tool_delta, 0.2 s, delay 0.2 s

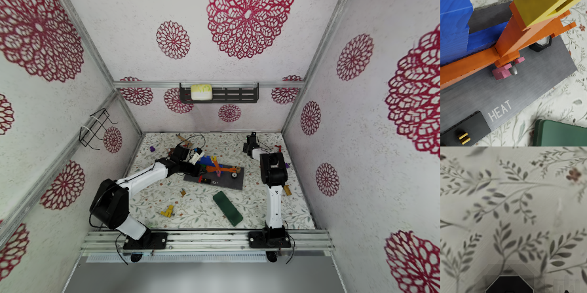R 222 855 698, 14 69 71, 98 0 -19, 59. L -94 743 435, 68 70 22, 66 -45 -60, 27. Camera 887, 0 77 64, 100 0 0

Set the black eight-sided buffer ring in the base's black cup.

R496499511502499500501 L500500500500500500499
